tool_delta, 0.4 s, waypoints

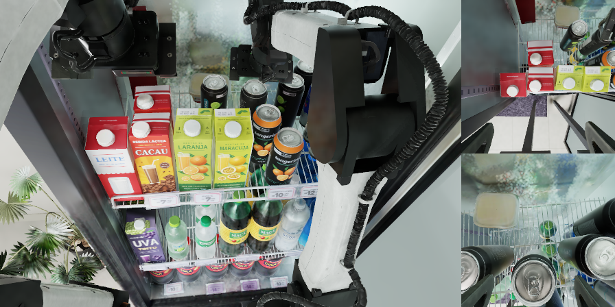R 91 466 598, 0 83 56, 100 0 0, 85. L -122 284 360, -4 87 50, 100 -1 9, 94. Camera 654, 5 79 62, 100 -6 0

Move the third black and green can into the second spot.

R519567502471481552501 L500500500
